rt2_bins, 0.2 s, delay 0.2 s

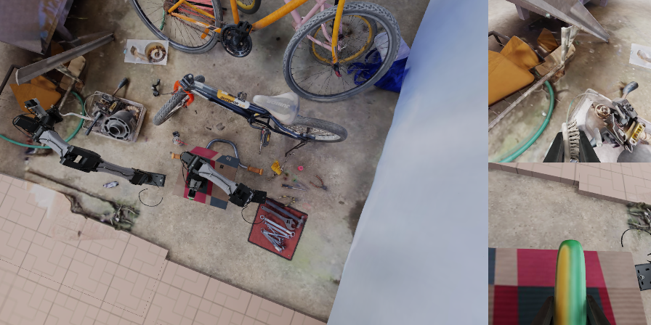R 3 -22 340, -69 22 -69, 13 98 18, 30. L 302 820 341, 77 35 -53, 45 -89 6, 14. Camera 99 -269 1445, 8 1 -100, 17 -99 1

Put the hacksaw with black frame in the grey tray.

0 127 128 120 126 129 128 255 128 130 103 127 132 132 255
